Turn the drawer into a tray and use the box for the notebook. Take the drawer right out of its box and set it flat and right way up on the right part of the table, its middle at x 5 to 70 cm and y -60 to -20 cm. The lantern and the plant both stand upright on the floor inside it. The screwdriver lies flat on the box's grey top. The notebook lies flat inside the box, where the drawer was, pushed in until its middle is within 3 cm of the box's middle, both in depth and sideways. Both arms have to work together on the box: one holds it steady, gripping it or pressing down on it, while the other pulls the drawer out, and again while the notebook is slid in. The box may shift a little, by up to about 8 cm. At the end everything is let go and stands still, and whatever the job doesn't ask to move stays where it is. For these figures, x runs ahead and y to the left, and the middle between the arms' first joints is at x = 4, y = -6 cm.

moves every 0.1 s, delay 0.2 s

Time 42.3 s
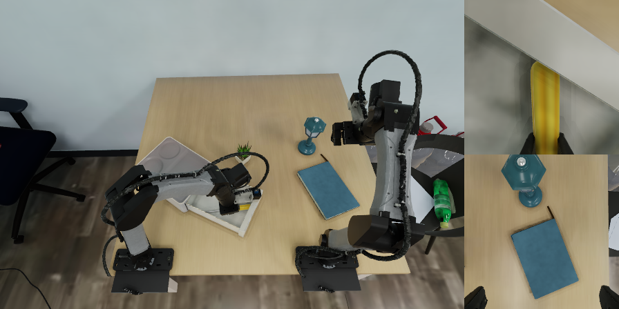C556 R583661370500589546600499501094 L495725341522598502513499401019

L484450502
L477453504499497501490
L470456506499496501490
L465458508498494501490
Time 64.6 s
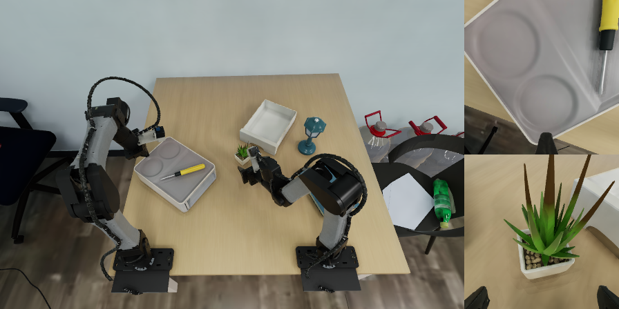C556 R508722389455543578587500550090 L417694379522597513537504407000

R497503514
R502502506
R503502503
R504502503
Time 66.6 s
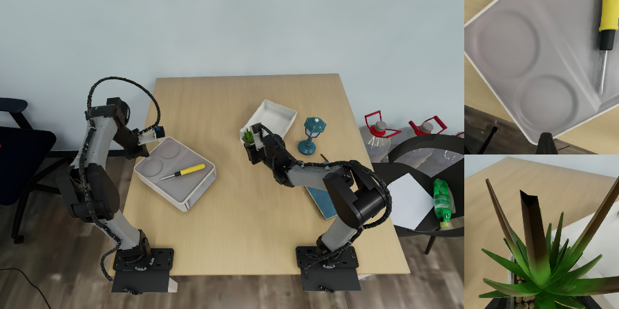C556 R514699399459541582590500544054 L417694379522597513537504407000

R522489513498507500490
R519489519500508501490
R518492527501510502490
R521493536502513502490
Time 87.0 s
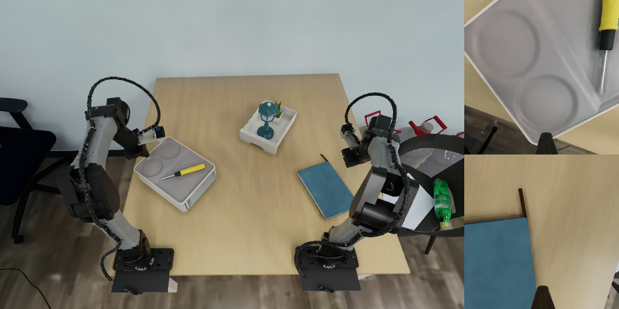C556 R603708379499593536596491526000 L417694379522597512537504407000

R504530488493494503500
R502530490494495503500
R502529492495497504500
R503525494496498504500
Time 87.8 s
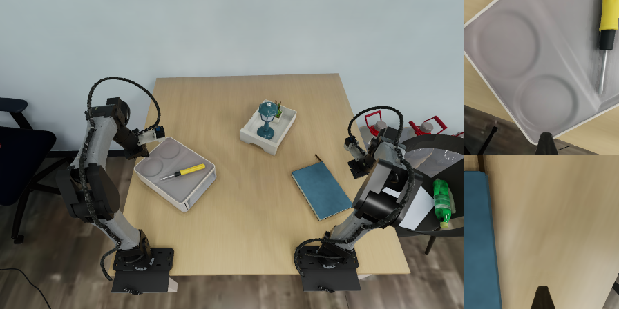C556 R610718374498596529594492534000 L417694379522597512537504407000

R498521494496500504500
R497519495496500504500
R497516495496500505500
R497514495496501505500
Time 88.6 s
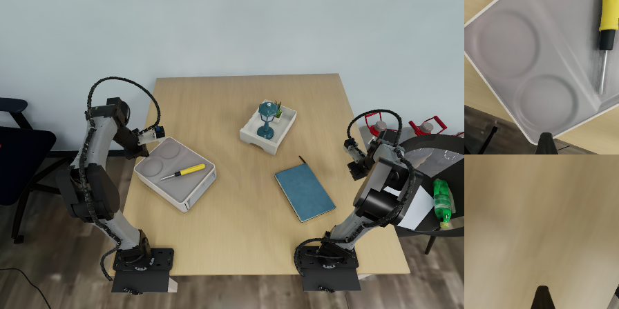C556 R611721374498596529593491535000 L417694379522597512537504407000

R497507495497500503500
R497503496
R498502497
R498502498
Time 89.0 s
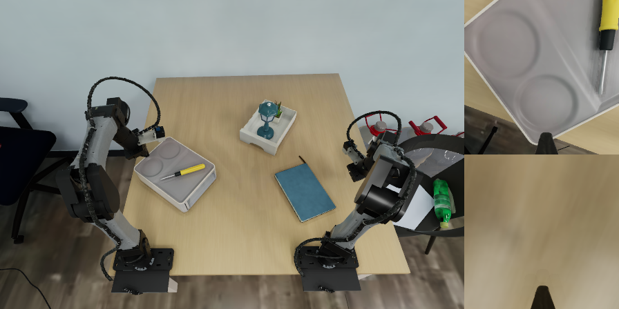C556 R610724373495596527594495535000 L417694379522597512537504407000

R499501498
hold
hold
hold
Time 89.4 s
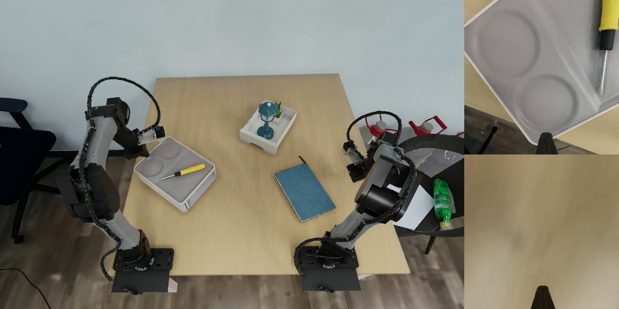C556 R610724372494596526594496535000 L417694379522597512537504407000

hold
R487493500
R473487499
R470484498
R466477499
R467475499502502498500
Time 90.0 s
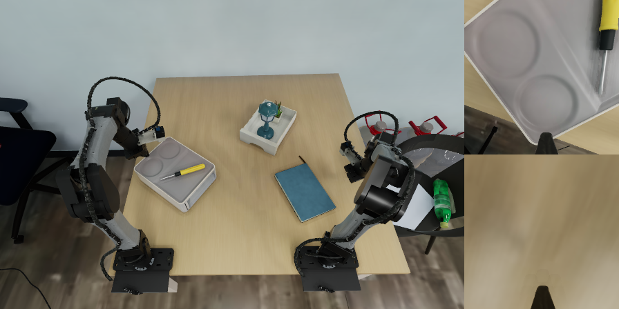C556 R605724372492597524593498536000 L417694379522597512537504407000

R466476498501502498500
R472480497501503498500
R481493496501504498500
R488504496501504498500
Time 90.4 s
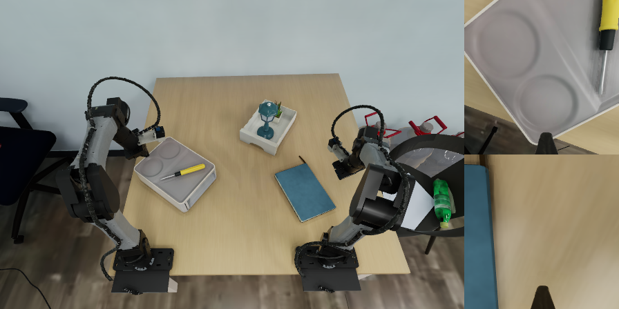C556 R593718373491596525592498539000 L417694379522597512537504407000

R491509498501503497500
R493506504503503497500
R496502509505502496500
R498501509505502496500
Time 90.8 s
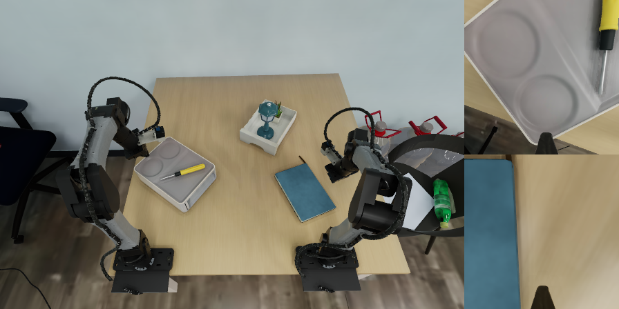C556 R587721369491597521593501538000 L417694379522597512537504407000

R499499508505502497500
R501500508504502497500
R502502508504501497500
R502504508504501497500
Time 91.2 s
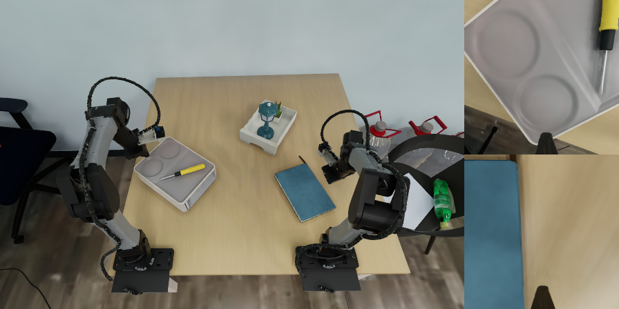C556 R586723370491597522593500537000 L417694379522597512537504407000

R501504507503501497500
R501502507503501497500
R502499507503501497500
R502499506503501497500
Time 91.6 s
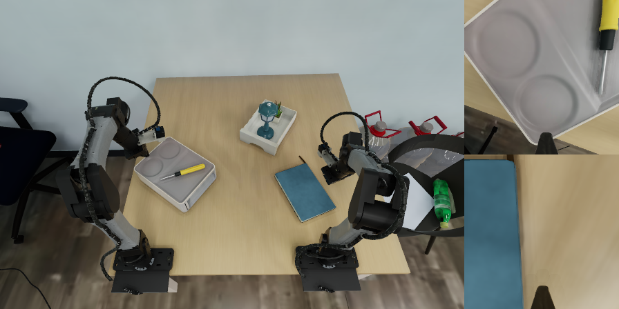C556 R586725370492597523593499537000 L417694379522597512537504407000

R502498505503501497500
R502498505502501497500
R502498505
R502497504
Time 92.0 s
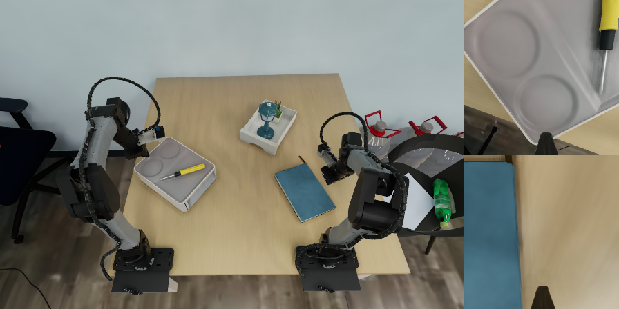C556 R586725370493597524593498536000 L417694379522597512537504407000

R501497503
R500498502
R500498502
R500498502
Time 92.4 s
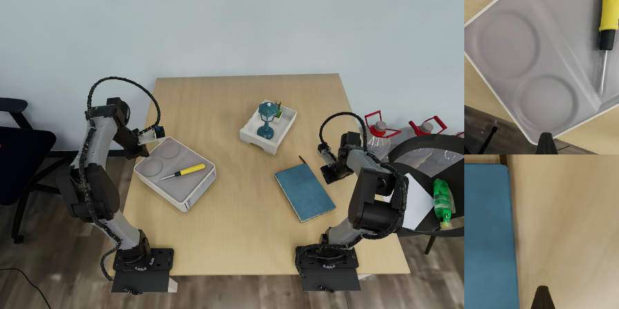C556 R586725371495597525593496536000 L417694379522597512537504407000

R500498501
R500498501
R500498501
R500498501
R500498501
R500498501
R500498501
R500498501
R500509501 L512498491499493498500
R499519501 L524497482499485497500
R499523501 L534496474498478496514
R498526497 L538492473500474496508
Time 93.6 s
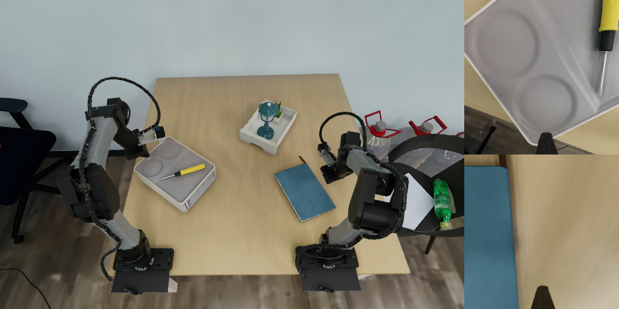C556 R586725372495596526593495536000 L418695378522597512539502408000

R498521496 L525492484501478497505
R497516496 L523497486500476497506
R495514495 L525502486500474496509
R495514493 L519503488500479497505
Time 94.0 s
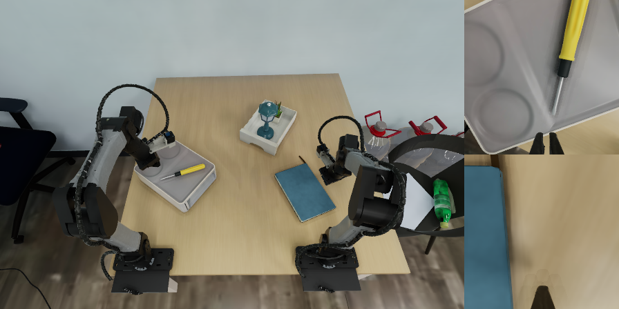C556 R586729373496596527593494536000 L429693369523596514555498416009

R488514488497500501500 L522501487501477497510
R482513484497500501500 L524501488502474497510
R472515481497500501500 L530507482501471496514
R469513481 L532507480502469495509
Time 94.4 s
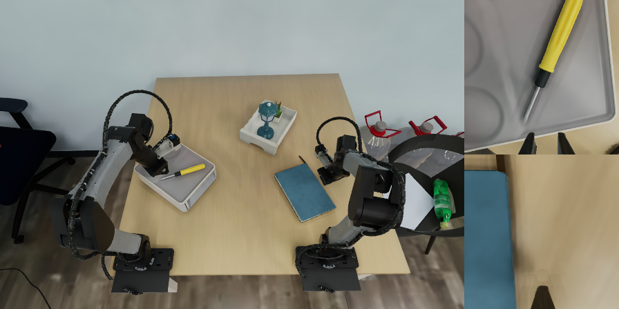C556 R584730372495596528593494537000 L436695363524596515570494429023

R467509483499501500500 L529507483503466494514
R462509479497501502500 L529508486503465494510
R460509476496500503500 L528508487504464494515
R461509475496501503500 L528508488504463494510
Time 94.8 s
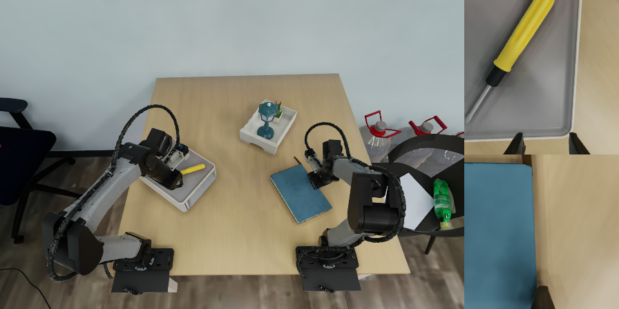C556 R574732370496596529592492539000 L447699352523596518584490446040

R462508475495501502500 L526507487505462493514
R462508475494500502500 L525506488505462492509
R468506477495501502500 L523504487506461492508
R474504479495501502500 L522502487506461492500
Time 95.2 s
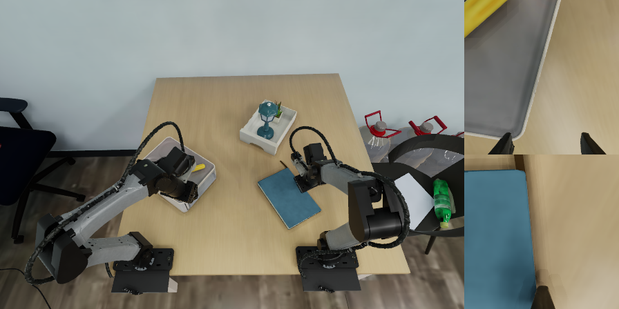C556 R561731367495595530590491542000 L458703343521595523594486469059

R485504482495502501500 L521501485507461492500
R494506485495502501500 L519501485507461492500
R499506488495502500500 L516503484507462492500
R500506488495501501500 L512504486507463493500
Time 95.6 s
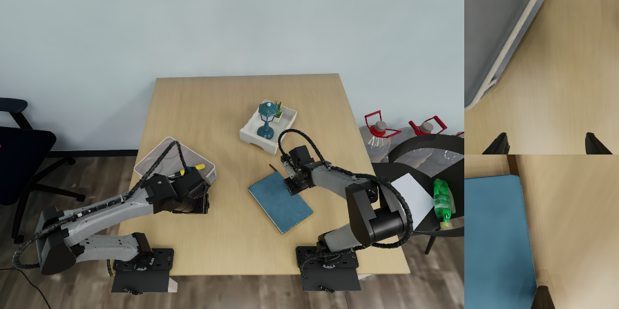C556 R553731365494595530590492543000 L467705333519594530598481496064

R500506488495500501500 L507502492507469494500
R500506488495500500500 L502505497507474495500
R500506488495500500500 L499506501506479497500
R499506489496499500500 L499508501506484498500
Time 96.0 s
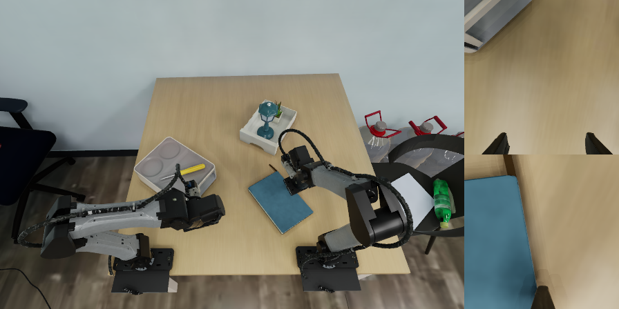C556 R553731365494595530591492541000 L472707325515592536595476521064

R500506490496499500500 L498510501506487499500
R500506491496499500500 L498509501506490499500
R500506491496499500500 L499507502505491499500
R500506492496499500500 L500505502505492499500
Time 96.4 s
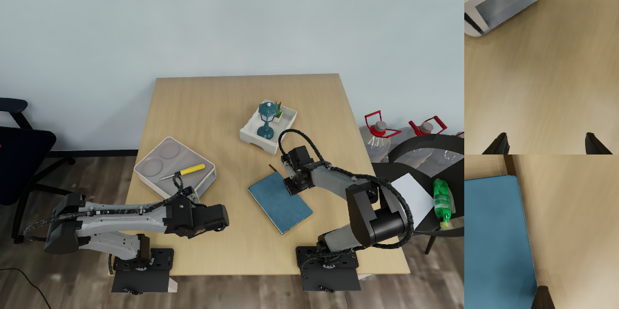C556 R553731364494595530591493541000 L473710323512591539591474533064

R500506492496499500500 L500504503505494499500
R500506492496499500500 L498505504505496500500
R500506492496499500500 L497505505505497500500
R500506492496499500500 L497504506505497501500
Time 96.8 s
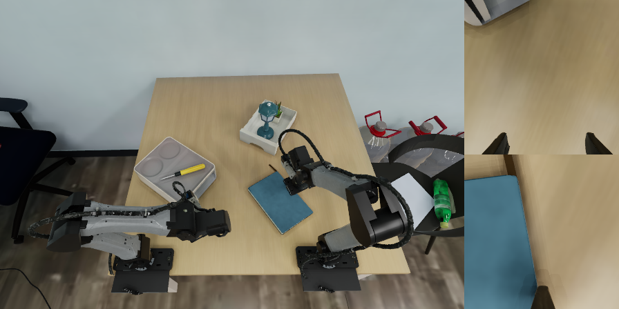C556 R553731364494595530591493541000 L474712322512591540588472538064

R501506492496499500500 L497502506505498501500
R500505492496499500500 L497500506505498501500
R500506492496499500500 L497500505505499501500
R501506492496499500500 L496500505505499501500
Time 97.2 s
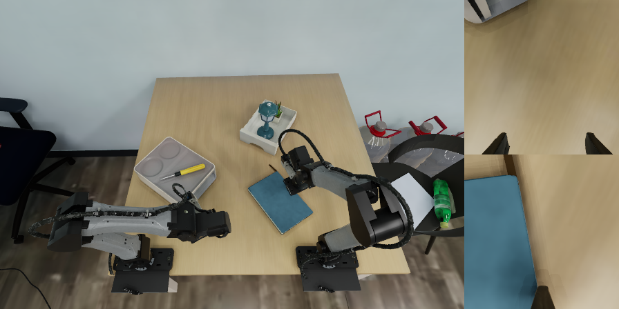C556 R553731364494595530591493541000 L474713322511591540587472539064

R501505492496499500500 L496500505505499501500
R500505492496499500500 L497499505504499501500
R500506492496499500500 L498498504503499501500
R500505492496499500500 L499499502
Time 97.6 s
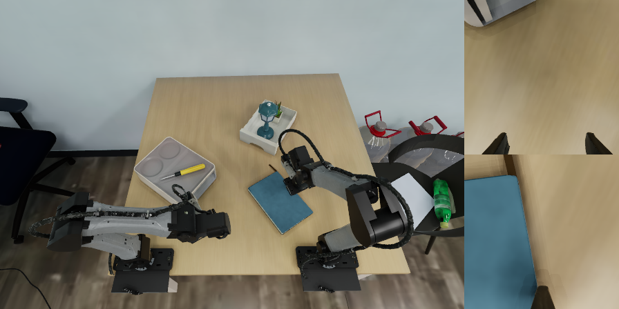C556 R553731364494595530591493541000 L473714323511590542587471539064

R500505492496499500500
R500505492496499500500
R501506492496499500500
R501506492496499500500
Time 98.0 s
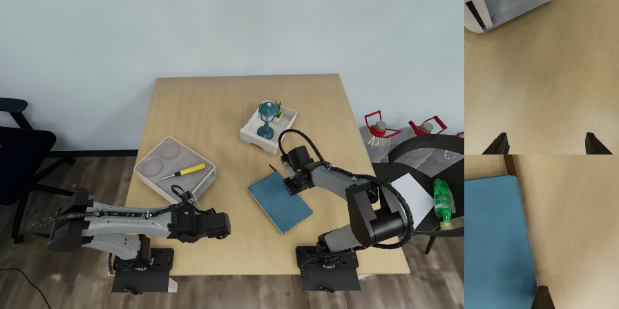C556 R553731364494595530591493541000 L473713324510589545587470539064

R507499498496499500500
R514492505496499500500
R515491505496499500500
R513490507
R508489514503500498500
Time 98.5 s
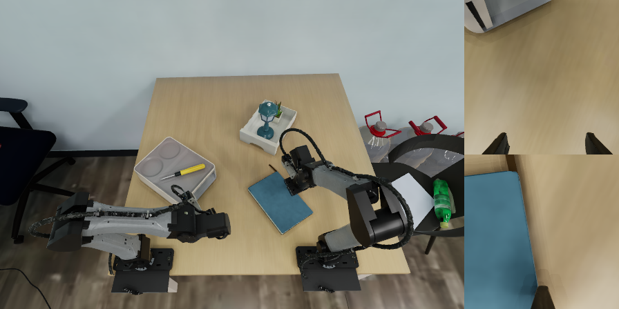C556 R553731363492596526591496542000 L473713324510589545587470539064

R506489519506500498500
R505489520507501498500
R505489521507501498500
R505489520507501498500
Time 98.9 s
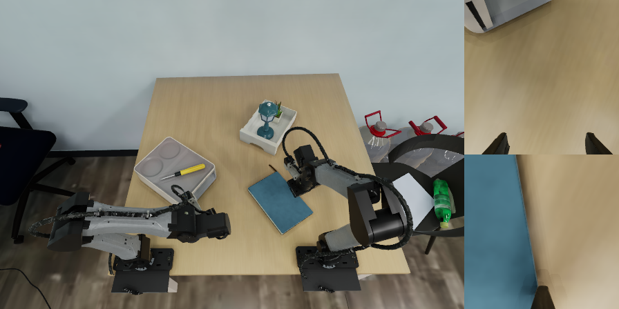C556 R555731360491597521590499543000 L473713324510589545587471539064

R505489520507501498500
R504490520507501498500
R503491520507501498500
R503493516506501498500
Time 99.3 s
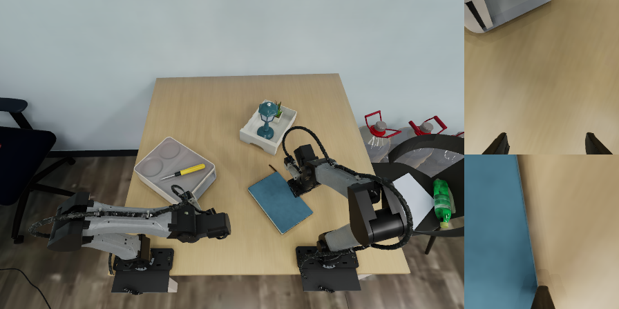C556 R555730361492598520590499543000 L473713324510589545587471539064

R502496512505501499500
R502498508504501499500
R501499505
R500499503
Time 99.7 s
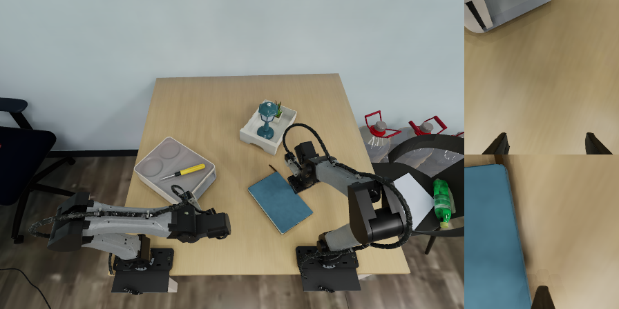C556 R556729364493597524590496543000 L473713324510589545587471539064

hold
hold
hold
hold
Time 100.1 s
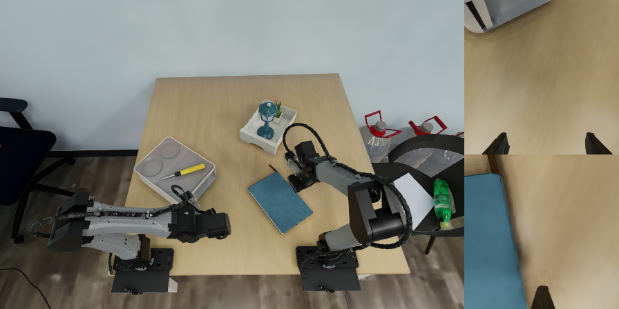C556 R556728365493596526590495542000 L473713324510589545587471539064

R508504494499493501500
R517507489499485500500
R515512489499486500500
R505514488499489501500
R494510492500492502500
R491507493501495502500
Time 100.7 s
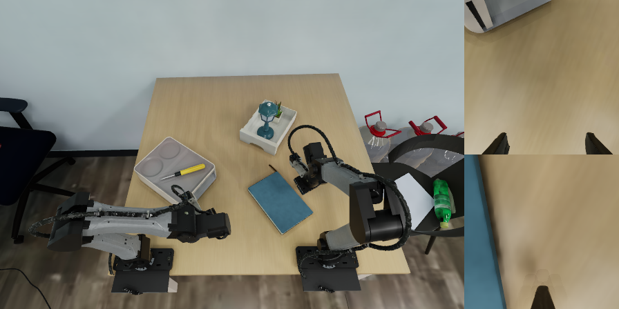C556 R562730364493597524588494548000 L473713324510589545587471539064

R485506488500496502500
R478506482499497502500
R471506479
R468506479
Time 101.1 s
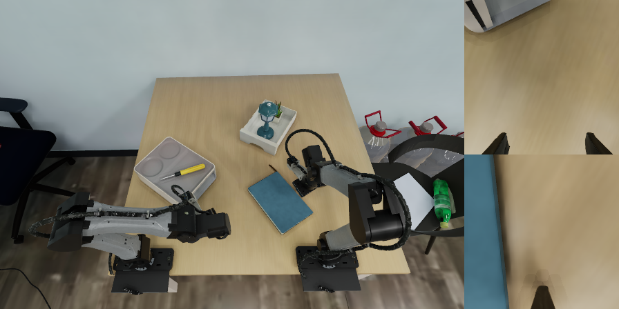C556 R560732363492597525585494553000 L473713324510589544587471539064

R467505480
R464505477499502503500
R464504477499502505500
R468504479500502506500
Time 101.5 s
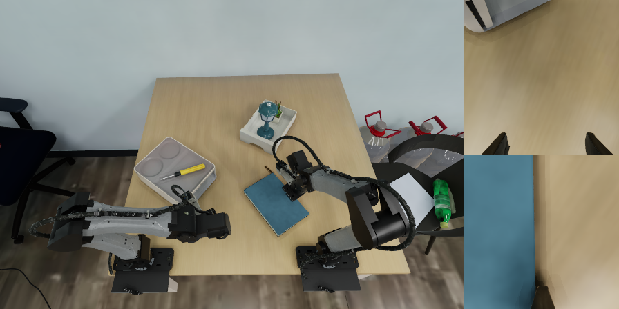C556 R549733359492596527583491556000 L473713324510589544587471539064

R474504481501503506500
R478503484501502506500
R481502485500502506500
R483502486499501505500
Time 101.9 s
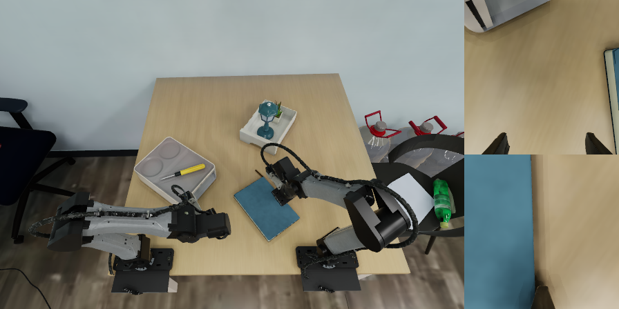C556 R540733356490595531582490556000 L473713324510589544587471539064

R485501487499500505500
R487501488499500505500
R487501489499500505500
R488501489499499505500
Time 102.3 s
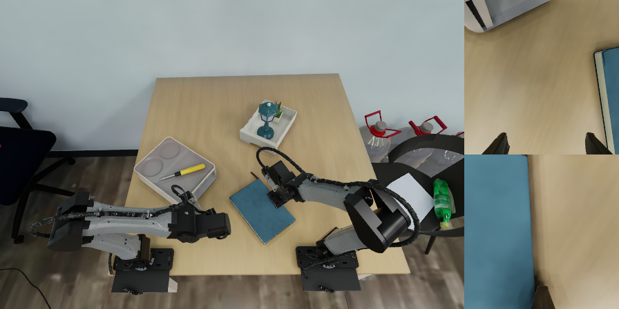C556 R536733355489594533583491555000 L473713324510589544587471539064

R487501490499499505500
R489501490499499505500
R490501490499499505500
R491502491498499504500
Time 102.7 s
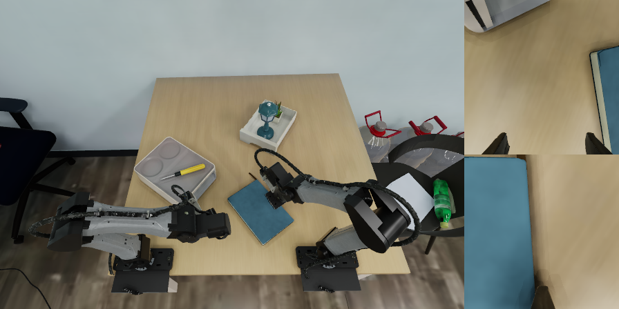C556 R534732354488593534583490554000 L473713324510589544587471539064

R493502491498498504500
R493502491498498504500
R493502491498498504500
R493502491498498504500
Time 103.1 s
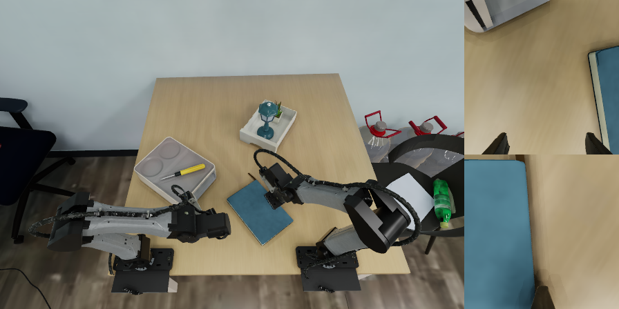C556 R533732354488593535584490554000 L473713324510589544587471539064

R493502491497498504500
R495502492497498503500
R497503493497499502500
R499502495
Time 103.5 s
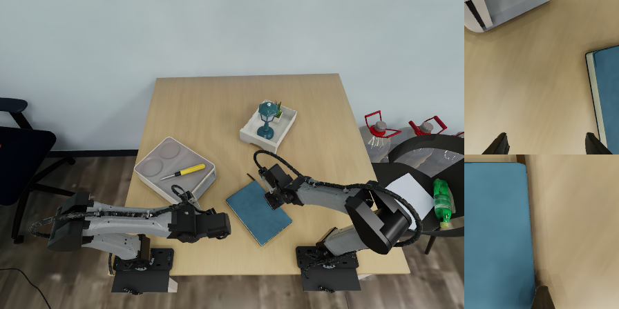C556 R532732354486592535583492555000 L473713324510589544587471539064

R500503495
R500503496
R500503496
R500503496
R500502496
R500502496
R501502497
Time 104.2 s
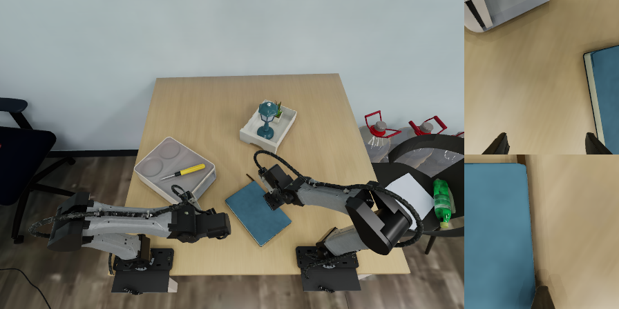C556 R531732353484592535583494555000 L473713324510589544587471539064

R504501500
R504502500
R504501500
R501503488498502499500 L508507492493501495500
R497505476497503501500 L515514484486502491500
R489505469496502502500 L519525479482502488500
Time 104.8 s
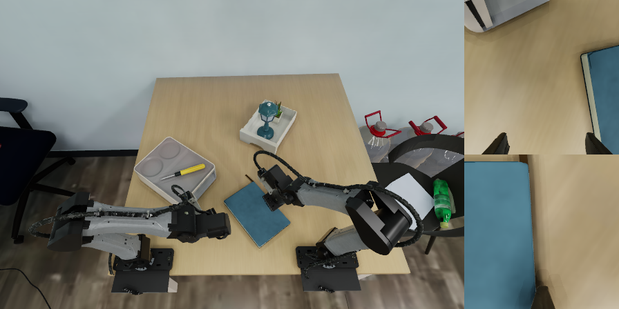C556 R530732352483593533583496556000 L473713323510589544587471539064

R485502470496502503500 L518534478481502488500
R479502480497501502500 L512541482484502492500
R475502488499500502500 L510541487488501493500
R483502498 L508527493493501495500
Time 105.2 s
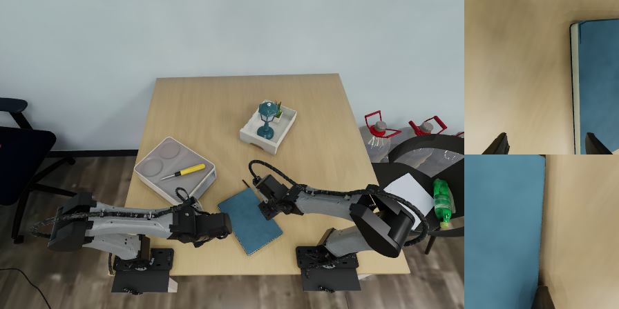C556 R524733343477593529581502558000 L477720318519594529585469542064

R480501505502499501500 L506514497496500495500
R479501509502498501500 L505504500498500496500
R476501511503496501500 L501504501
R482501511503497501500 L497504500
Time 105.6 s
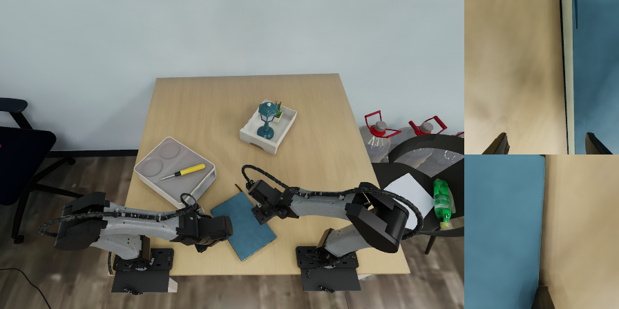C556 R517733340474593527580505560000 L480727315523595522585469543064

R500500500500500500500 L500500500
R500500500 L500500500500500500500
R509501500
R509501501
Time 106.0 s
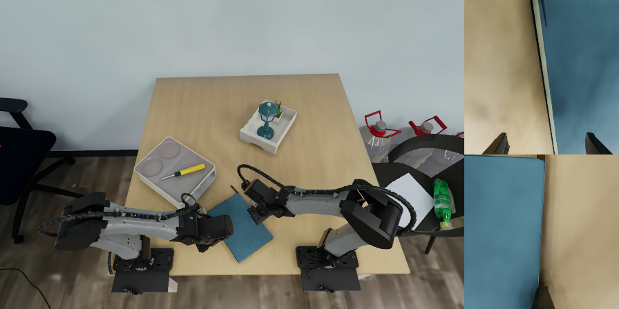C556 R514733339472593525578507562000 L481727315525595521584468544064

R509501502
R509501504502501497500
R508501504502501497500
R508501504502501497500
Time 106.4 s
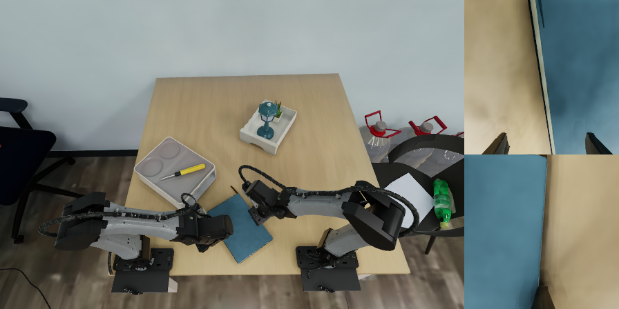C556 R514733338470592524578510562000 L481727315525595521584468544064

R508501505502501497500
R508501505502501497500
R508501505502501497500
R507501504502501497500
R506500504502501497500 L504501500506503503500
R506499505502502498500 L508501500510505506500
R505498505502502498500 L510501501513506507500
R504498505 L511498503514505506500
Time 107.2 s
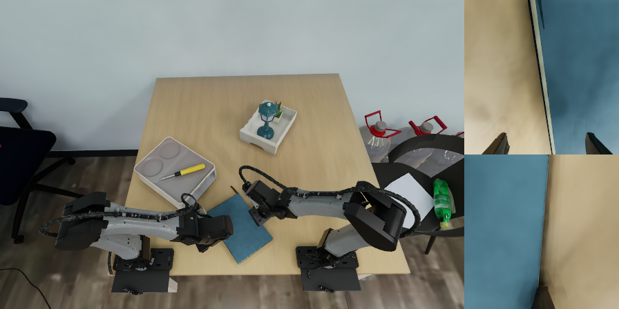C556 R514733338470592523577509563000 L481728315524595522585469543064

R503498505 L508497505515504506500
R502497505 L507498505515504507500
R501497506 L506498505514504506500
R501497506 L503497506512503505500
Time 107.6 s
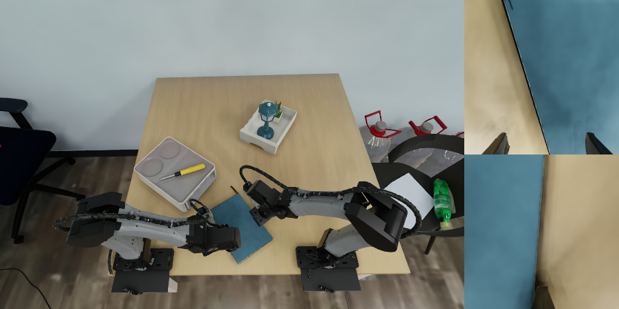C556 R515733337471593523577509563000 L485729313520593531589469533064

R500497506 L500497506510502504500
R500497506 L499497506507501503500
R500497505 L499497504505500503500
R499497505 L499497504504500502500
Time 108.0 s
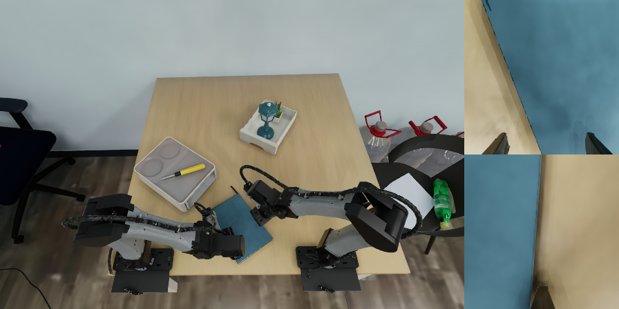C556 R516733337472593523577508563000 L486729314519590539591469527064

R498498504 L499497503503500502500
R497498504 L498499502503500502500
R497497503 L498500501
R496498502
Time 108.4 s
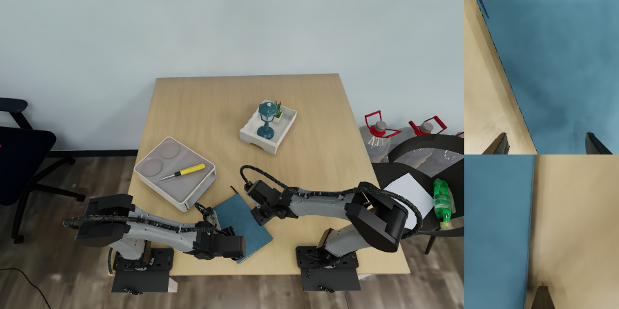C556 R517733338473593524578506562000 L487728314518589541591469526064

R495498501
R495498501
R495497501
R495498501
